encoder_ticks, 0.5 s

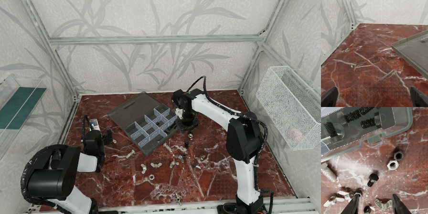R joints 30 119 104 -74 3 10, 356 -114 95, 3 -3 -100, 34 -94 4, 43. L joints -3 92 21 50 -18 -2, 384 342 81, 90 27 -35, 27 -96 -7, 93. Camera -120 36 816, 67 -3 -74, -5 -100 0
2386,3403,3227,1210,2085,2160,43,2016,3093,2284,2615,1840,2023,93

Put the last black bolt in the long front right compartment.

2378,3366,3096,1286,2053,2271,42,2016,3093,2284,2615,1840,2023,93
